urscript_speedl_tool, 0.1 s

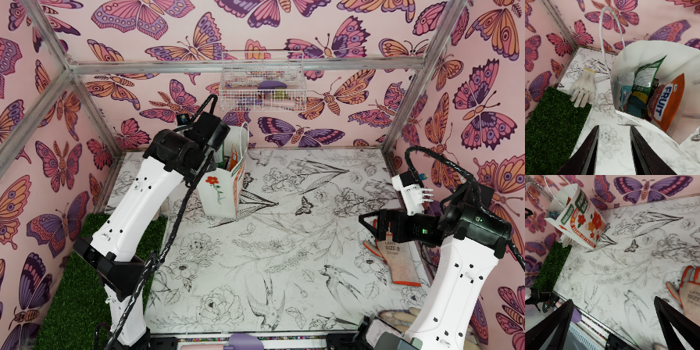R 267 584 340, -53 62 58, 85 42 32, 94. L -194 569 504, -29 72 63, 94 9 34, 37. Camera 898, 0 78 63, 100 0 0

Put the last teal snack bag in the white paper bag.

speedl(in_tool([0.000, 0.000, 0.000, 0.00, 0.00, 0.00]), a=5) # right
rq_move(0) # right
speedl(in_tool([-0.004, 0.000, 0.004, 0.00, 0.00, 0.00]), a=5) # left
rq_move(153) # left
